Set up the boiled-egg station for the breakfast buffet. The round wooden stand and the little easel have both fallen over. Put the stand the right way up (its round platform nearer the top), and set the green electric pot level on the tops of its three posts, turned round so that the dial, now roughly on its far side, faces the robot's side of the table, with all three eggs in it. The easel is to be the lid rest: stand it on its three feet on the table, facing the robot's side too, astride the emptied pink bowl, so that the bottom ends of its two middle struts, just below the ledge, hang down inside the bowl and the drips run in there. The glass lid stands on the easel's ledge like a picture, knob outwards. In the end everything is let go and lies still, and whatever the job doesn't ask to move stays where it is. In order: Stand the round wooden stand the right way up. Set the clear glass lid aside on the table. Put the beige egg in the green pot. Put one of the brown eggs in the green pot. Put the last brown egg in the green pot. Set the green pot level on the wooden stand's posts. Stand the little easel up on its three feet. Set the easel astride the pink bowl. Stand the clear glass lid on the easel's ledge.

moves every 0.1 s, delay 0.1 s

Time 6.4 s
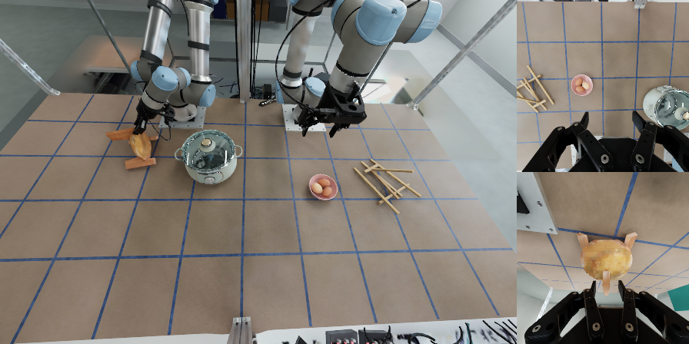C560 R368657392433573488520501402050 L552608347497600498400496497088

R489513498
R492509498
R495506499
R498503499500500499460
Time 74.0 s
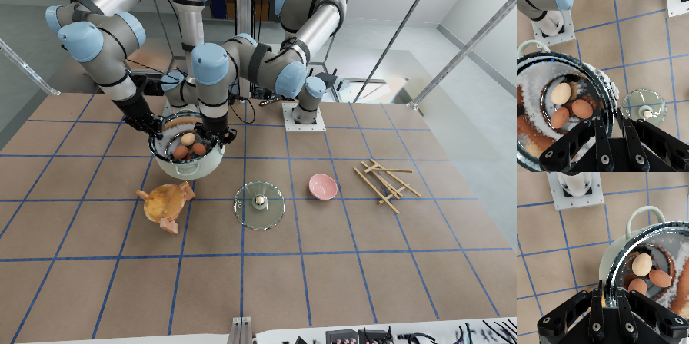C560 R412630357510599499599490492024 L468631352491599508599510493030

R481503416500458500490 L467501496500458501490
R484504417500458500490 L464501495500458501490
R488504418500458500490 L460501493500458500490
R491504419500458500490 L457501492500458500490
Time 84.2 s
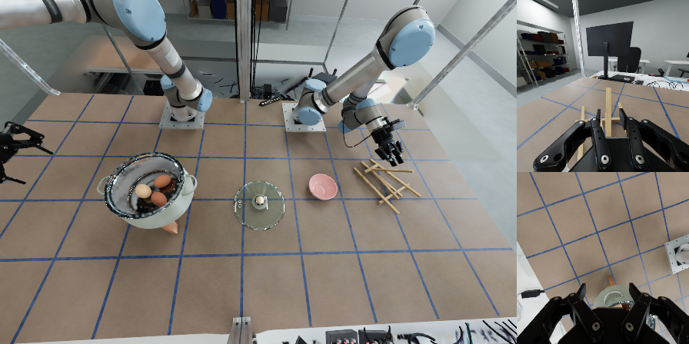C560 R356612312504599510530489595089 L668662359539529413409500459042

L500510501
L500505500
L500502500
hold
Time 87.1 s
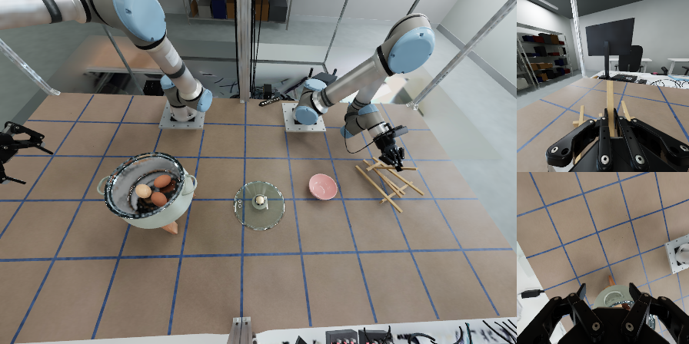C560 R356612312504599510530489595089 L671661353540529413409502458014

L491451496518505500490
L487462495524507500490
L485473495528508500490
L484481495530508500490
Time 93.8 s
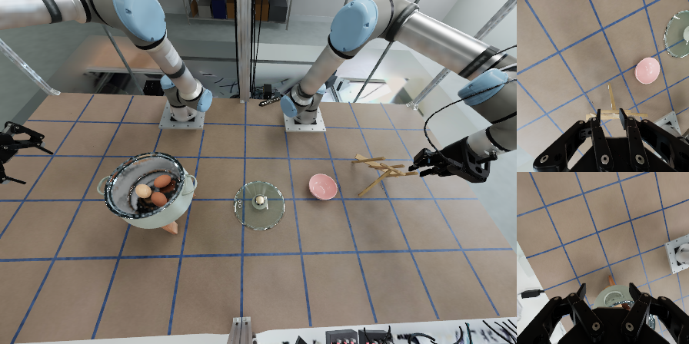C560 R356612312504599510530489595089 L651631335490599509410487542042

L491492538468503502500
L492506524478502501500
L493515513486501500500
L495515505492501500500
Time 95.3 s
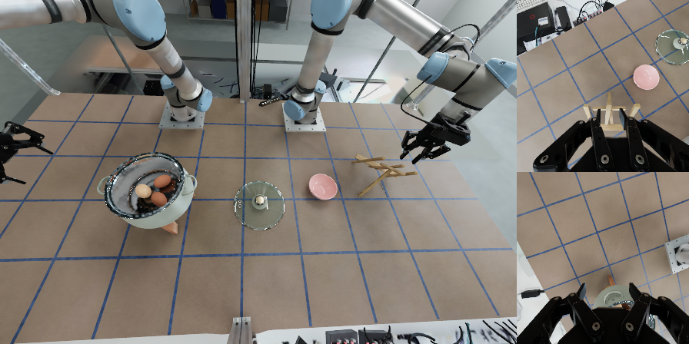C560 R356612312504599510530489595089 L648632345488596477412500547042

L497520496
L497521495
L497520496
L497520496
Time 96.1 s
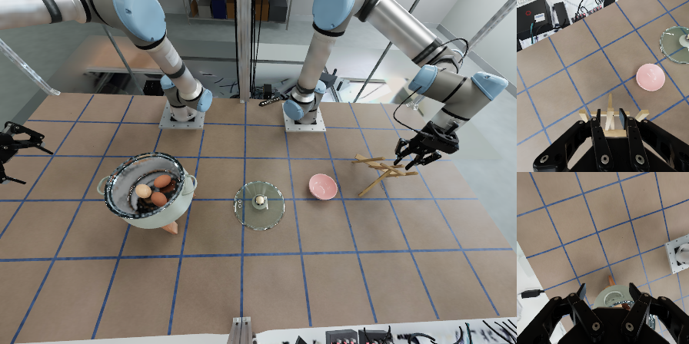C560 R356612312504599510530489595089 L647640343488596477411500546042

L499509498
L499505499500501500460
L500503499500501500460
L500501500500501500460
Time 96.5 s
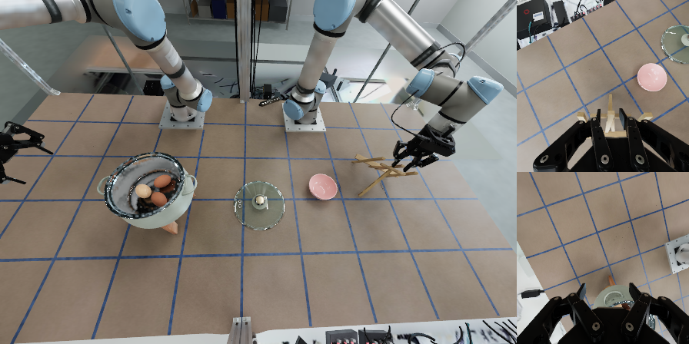C560 R356612312504599510530489595089 L647643343488596477411500547042

hold
L500500500500500500468
L500499500500500500482
L500499500500500500487
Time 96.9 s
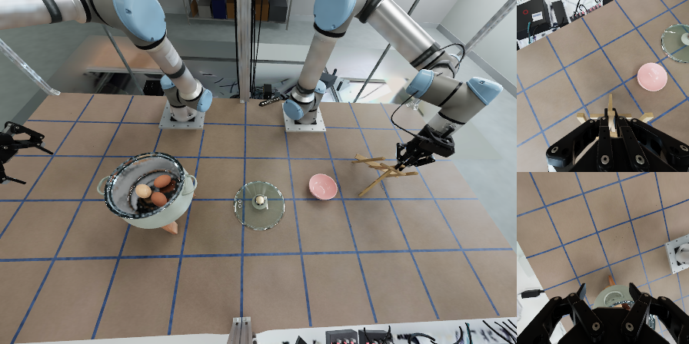C560 R356612312504599510530489595089 L647643343488596477412500547013

L500499500500500500487
L500491500500500500487
L500482500
L497464498
L495449497500499499490
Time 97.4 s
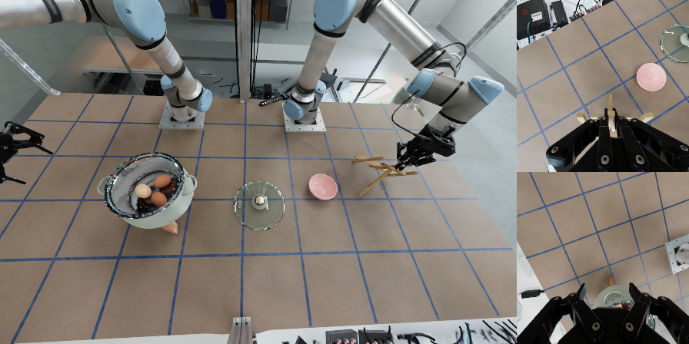C560 R356612312504599510530489595089 L647642343487596477412500547013

L480444488501494499490
L466444480501490499490
L444457468502485499490
L427470458502480499490
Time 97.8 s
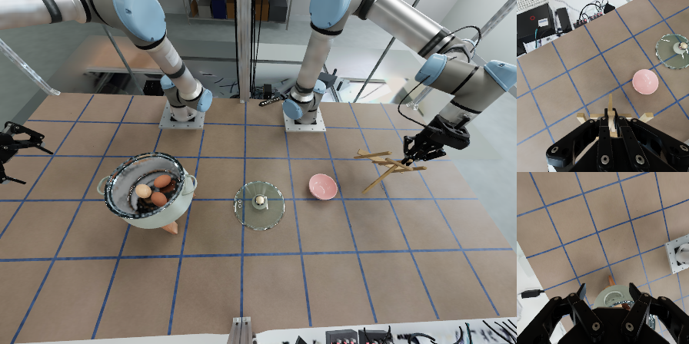C560 R356612312504599510530489595089 L643630340488597477410500544013

L414481451502477499490
L407488447501475499490
L404492445500474499490
L403494444499473500490
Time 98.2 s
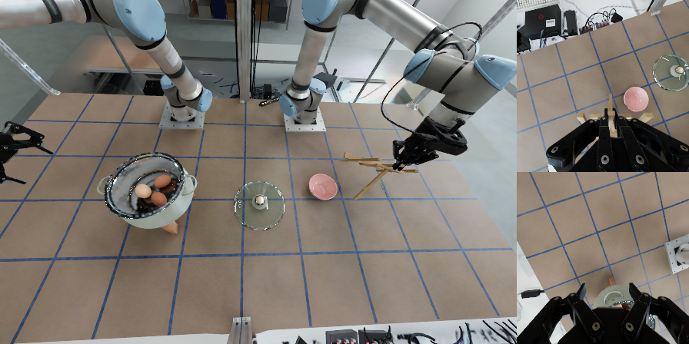C560 R356612312504599510530489595089 L624624329493597478404499527013

L410495448498475500490
L417496452497477500490
L433497462497482500490
L447498470497486500490
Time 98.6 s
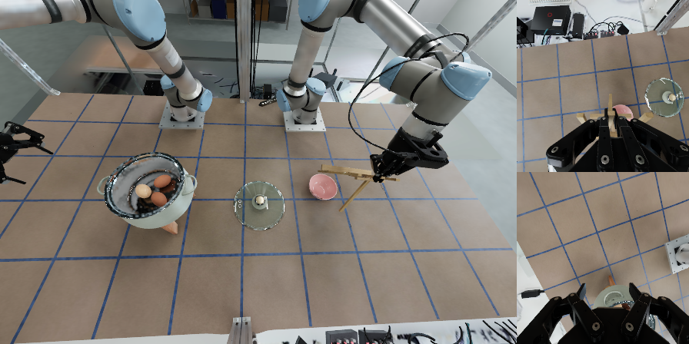C560 R356612312504599510530489595089 L602623316498597476400500506013

L466498480498491500490
L480499488499494500490
L490499493499497500490
L495499496
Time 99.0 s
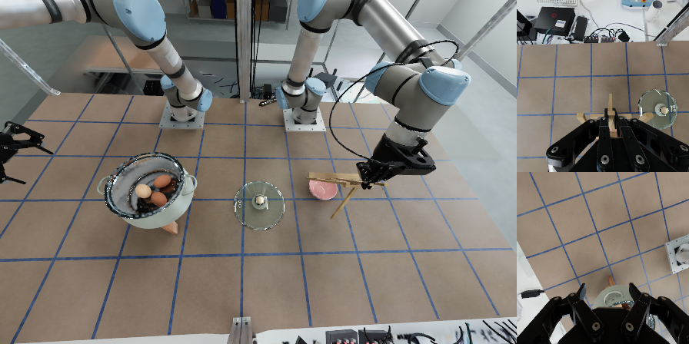C560 R356612312504599510530489595089 L592623311500597474400500497013

L498499498
hold
hold
hold
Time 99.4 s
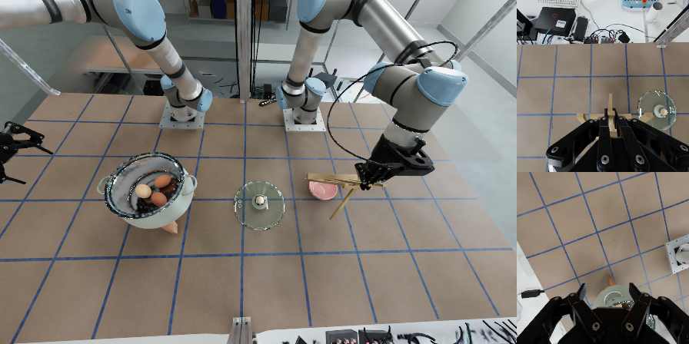C560 R356612312504599510530489595089 L591623310501597474400500496013

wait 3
L500509500
L501517501
L501530501
L500539501
L500544501
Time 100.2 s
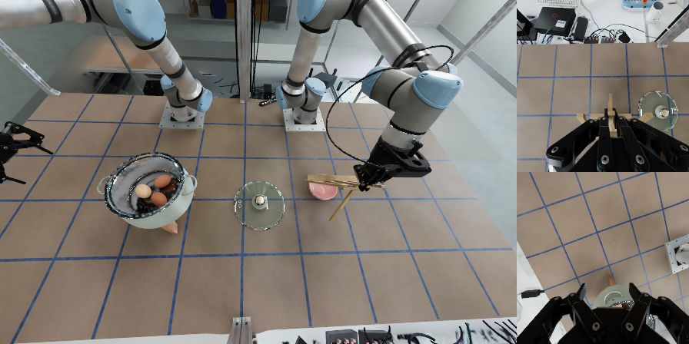C560 R356612312504599510530489595089 L591626310501596473400500496013

L500546501
L500540501
L500533501
L500526501
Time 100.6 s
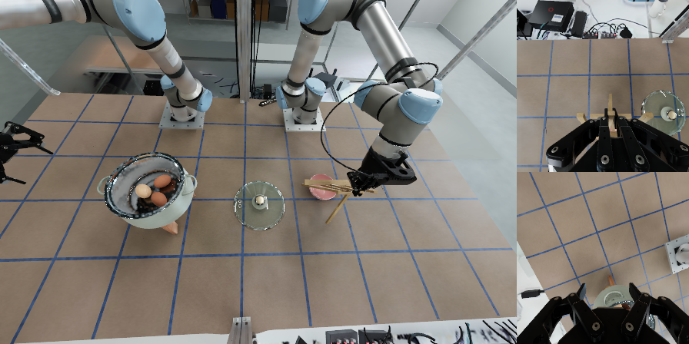C560 R356612312504599510530489595089 L591636310501596473400500496013

L500522501
L500516501
L500511500
L500507500501500501529
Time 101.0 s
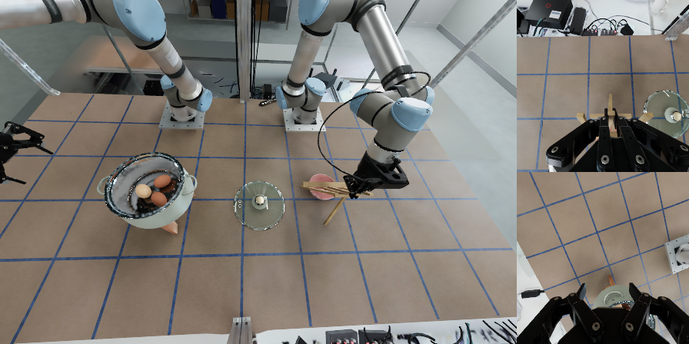C560 R356612312504599510530489595089 L591641310501596473400500496013

L500504500501500501529
L500502501501500501529
L500501501501500500529
L500500500500500500524
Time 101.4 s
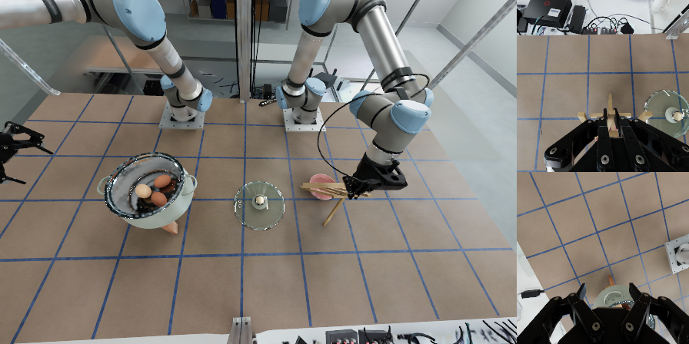C560 R356612312504599510530489595089 L591642310500597474400499496025

L500500500500500500509
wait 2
L500492502
L500484504
L497470509500498500500
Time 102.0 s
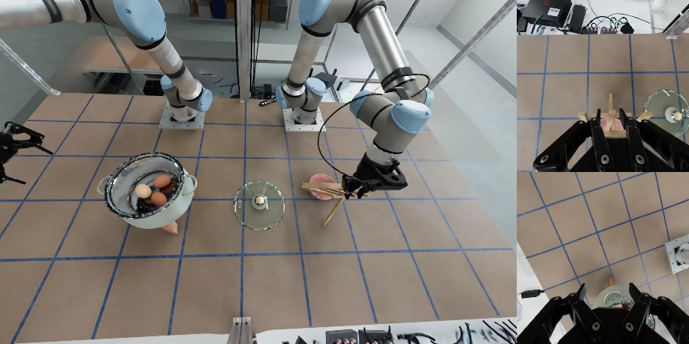C560 R356612312504599510530489595089 L591642310500597474400499496042

L493457512500497500500
L476458514502488501500
L459464514503481502500
L436478514505470504500
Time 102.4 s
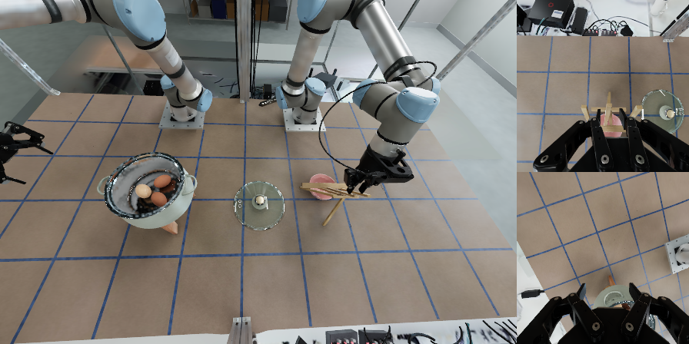C560 R356612312504599510530489595089 L589634313501597475400499493042

L418491513506462505500
L407507513507456506500
L400520513508453506500
L399535513508452506500
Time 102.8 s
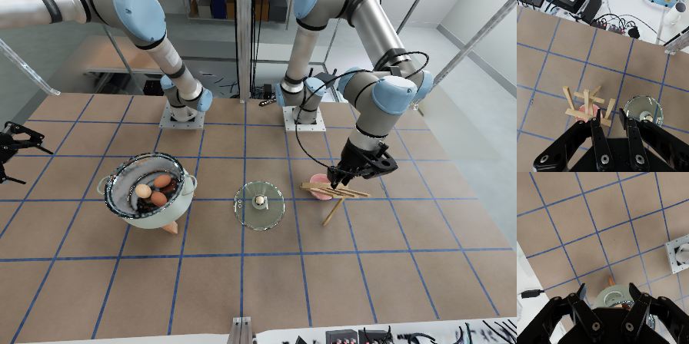C560 R356612312504599510530489595089 L571631316503598480407496464042

L400544513508453506500
L404554512507455505505
L407561512507456505505
L411568511507458505511
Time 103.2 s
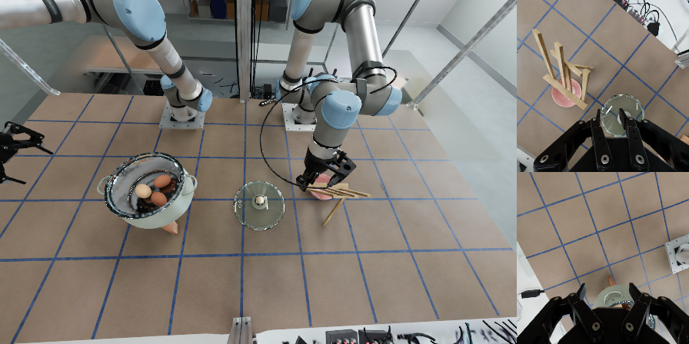C560 R356612312504599510530489595089 L547641318504599489428495431042

L415573510507460505511
L420576510506463505518
L424577509506465505516
L438574508505471504517
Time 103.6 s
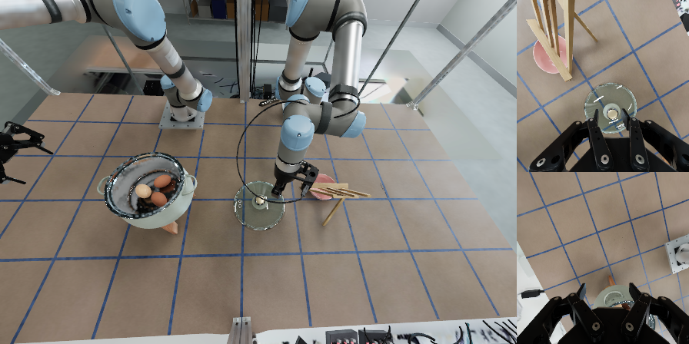C560 R356612312504599510530489595089 L527658320503600495456497410052

L450571507504477503514
L467560506503485502509
L479549504502491501505
L489534503501495501500
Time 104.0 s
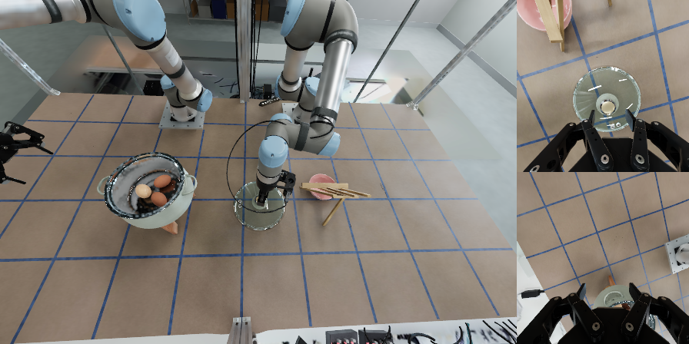C560 R356612312504599510530489595089 L514674322501600499475499403066

L494521502
L497512502
L498506502
L499503501
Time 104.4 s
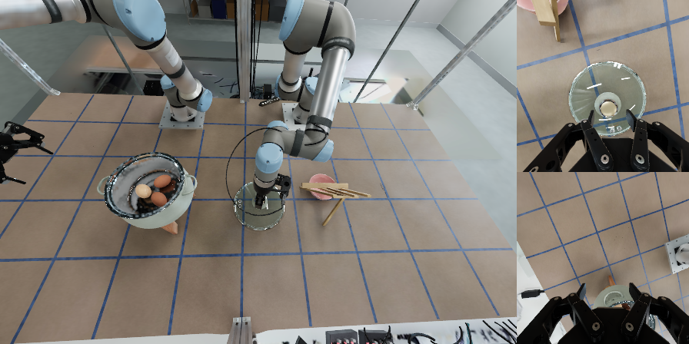C560 R356612312504599510530489595089 L512681322500600500478500402068

L499502501
hold
hold
hold
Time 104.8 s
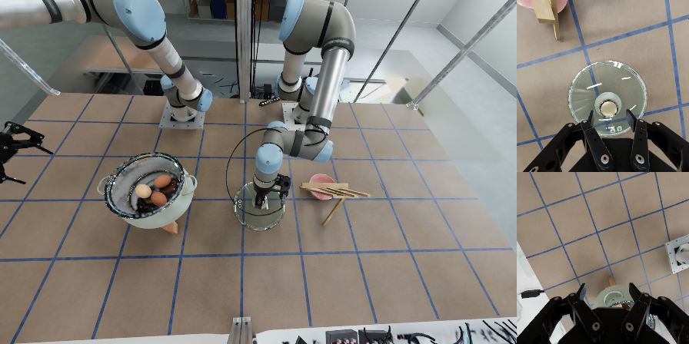C560 R356612312504599510530489595089 L512681322500600500478500402068

L499505501
L499510501
L499515500
L499517500
L499517500
L499516500
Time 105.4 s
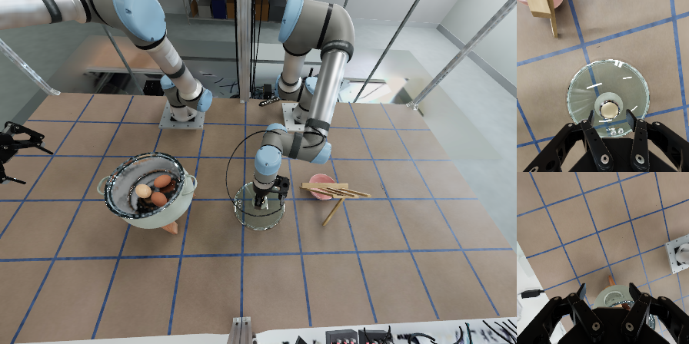C560 R356612312504599510530489595089 L511685323500600500478500402068

L500512500
L500507500
L500503500500500499460
L500500500500500499460
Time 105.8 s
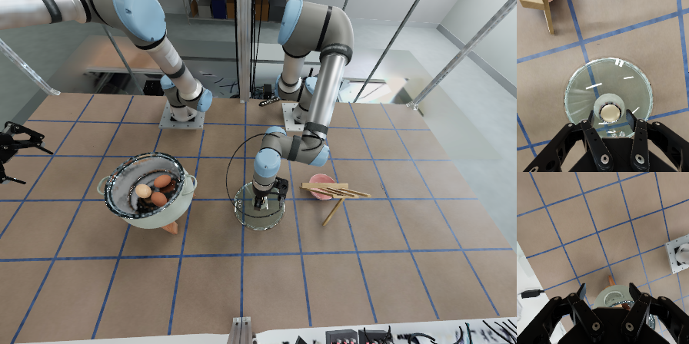C560 R356612312504599510530489595089 L511688323500600500478500402068

L500500499500500499460
L501499499
L501499499500500500460
L501499499500500500460
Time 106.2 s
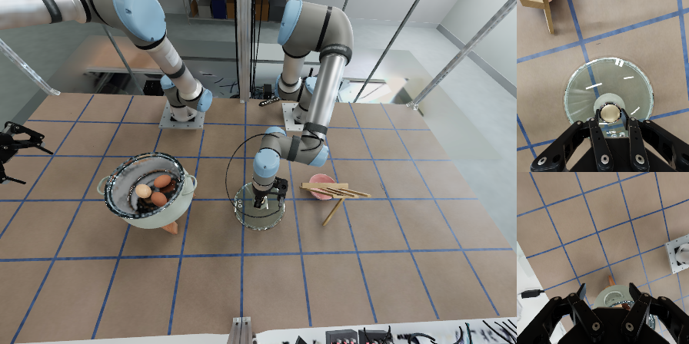C560 R356612312504599510530489595089 L511688323500600500478500402047

L501499499500500500460
L501499499500500500460
L501491499
L501482499
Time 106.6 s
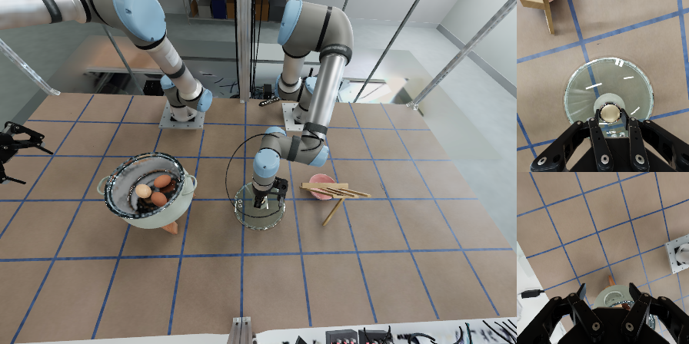C560 R356612312504599510530489595089 L511688323500600500478500402047

L502464500
L503447500498498501490
L510432502496494503490
L517421504494491504490
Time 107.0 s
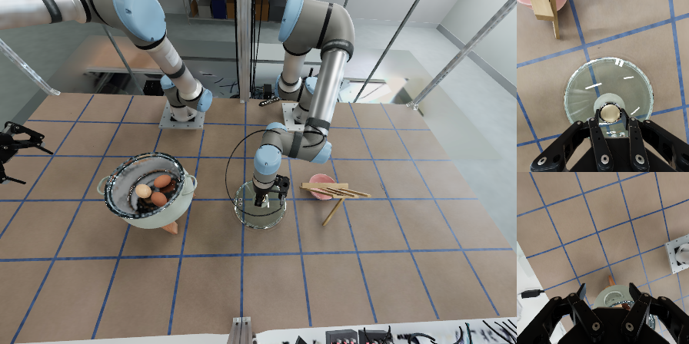C560 R356612312504599510530489595089 L512681323500600500479500402047

L529413508490484508490
L540407511487478510490
L549405514484473512490
L554403515482470513490
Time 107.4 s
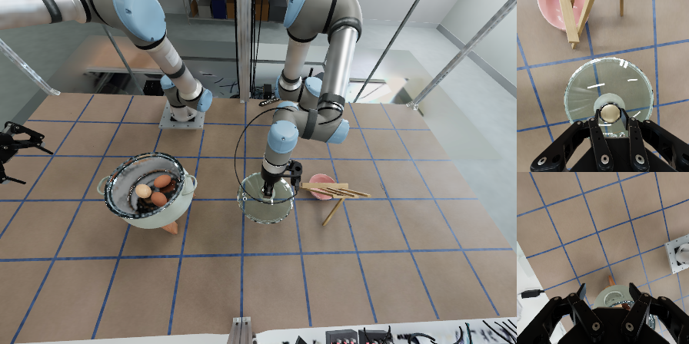C560 R356612312504599510530489595089 L518661324496600493490492401047

L557402516481469514490
L559402517481468515490
L565407518479466516490
L570412519477464517490
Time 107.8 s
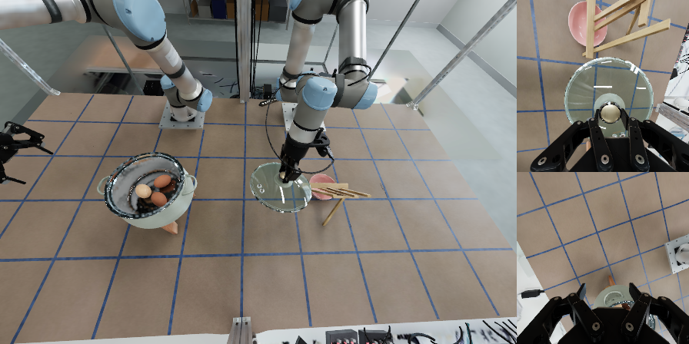C560 R356612312504599510530489595089 L534635328488596473521476405047

L578433521474462518490
L585452523471460519490
L591481525469460519490
L595504526467460519490
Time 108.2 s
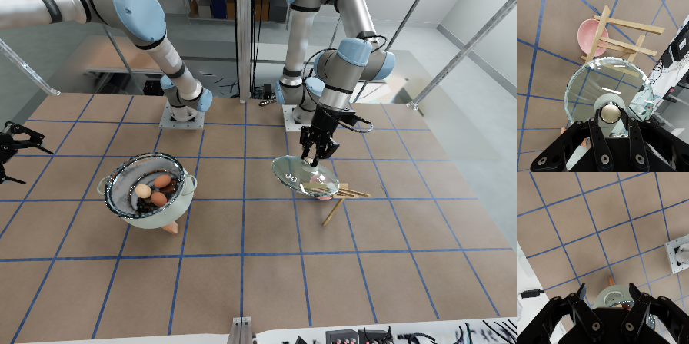C560 R356612312504599510530489595089 L551620332487587452550464421047

L595523526467461519490
L594535525467462518490
L578544514472469515490
L562549504478475511490
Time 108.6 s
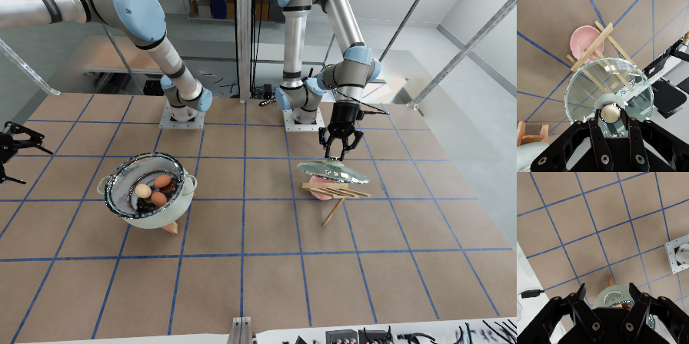C560 R356612312504599510530489595089 L574624337495569428578458454047

L540544495485484507490
L523539489491490504490
L512526491495495503490
L505516493497498502490
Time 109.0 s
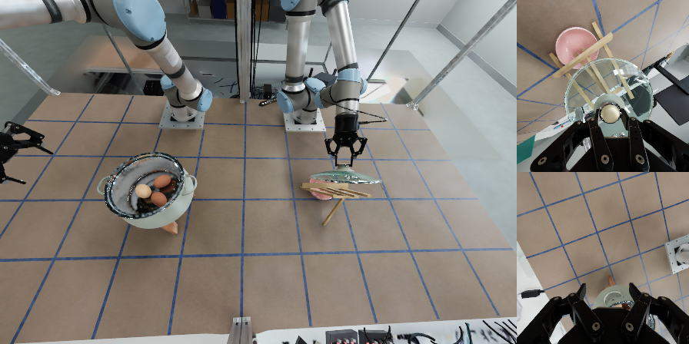C560 R356612312504599510530489595088 L586635336503557418587458474047

L502509496
L500504498
L499502500
hold
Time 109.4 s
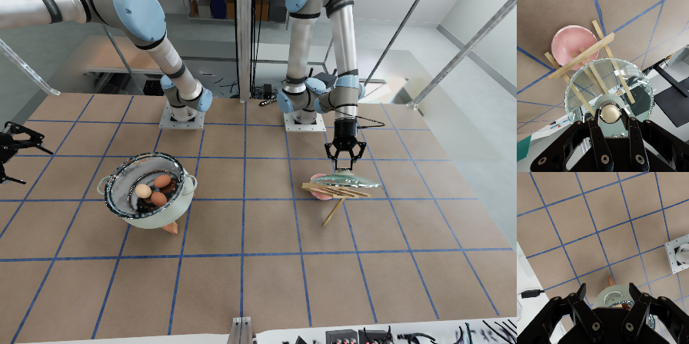C560 R356612312504599510530489595088 L587638335503556417588459476047

hold
hold
hold
hold
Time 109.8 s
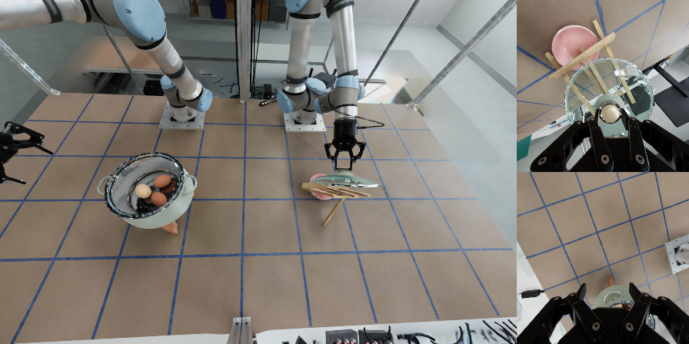C560 R356612312504599510530489595088 L587638335503556417588459476047

hold
L500505495
L500510491
L500517487
L500521484
L500521486
L500520488
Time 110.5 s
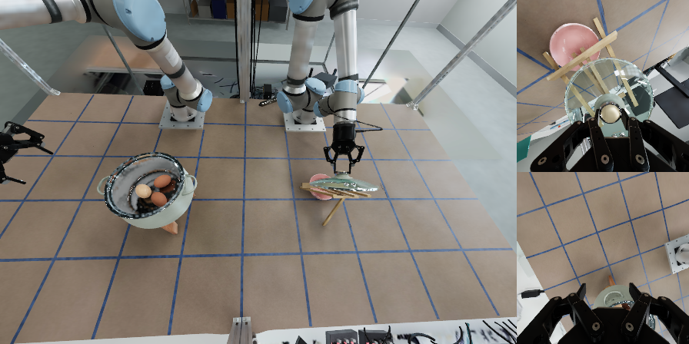C560 R356612312504599510530489595088 L587642332503556417588459476047

L501517492
L501515495
L501511497
L500507499
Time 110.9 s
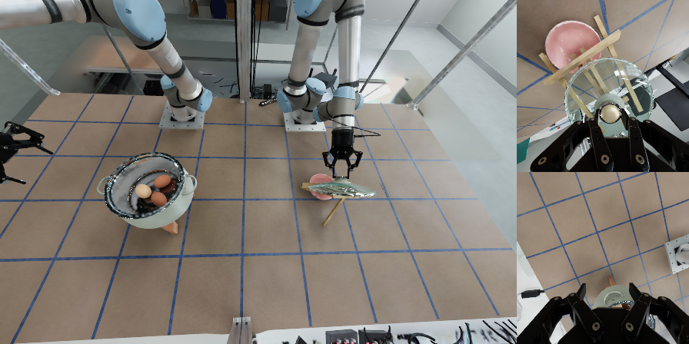C560 R356612312504599510530489595088 L587646330503556417588459476047

L500505499
L500503500
L500502500500500499523
L500501500500500499523
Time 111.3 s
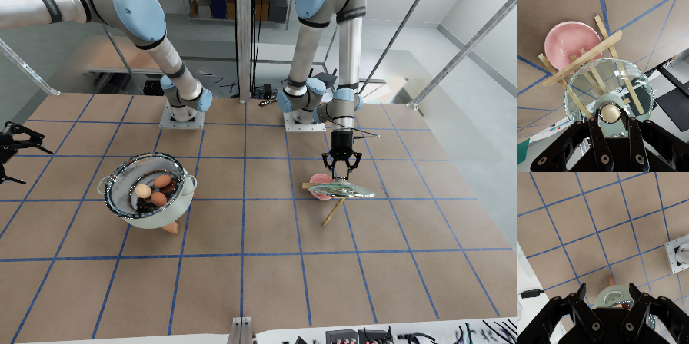C560 R356612312504599510530489595088 L587647330503555417588459476047

L500501500500500499523
L499500500501500500523
L500500500501500500522
L500500500501500500507
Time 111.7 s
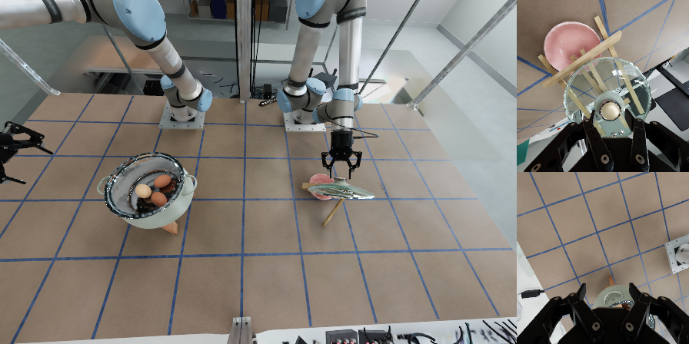C560 R356612312504599510530489595088 L587647330503556417588458476067

hold
hold
hold
hold
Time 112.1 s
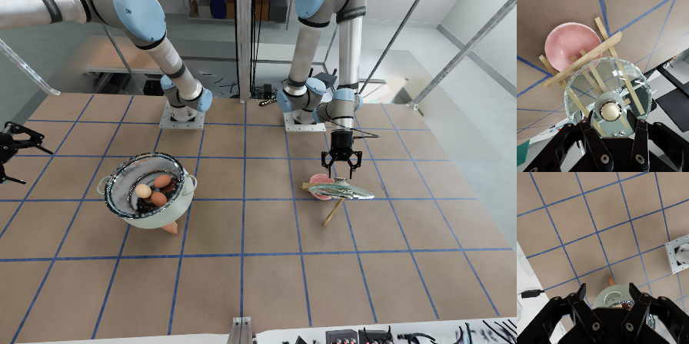C560 R356612312504599510530489595088 L587647330503556417588458475070

L500496506
L499493511
L500486522
L500480531
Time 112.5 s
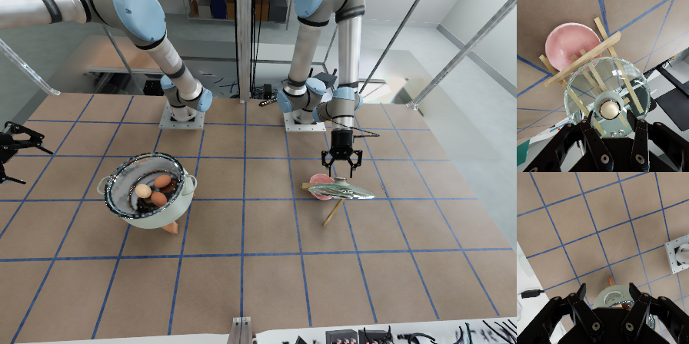C560 R356612312504599510530489595088 L587646331503556417587458475070

L509471533
L518464531
L532457525500500501507
L544451519500500501507
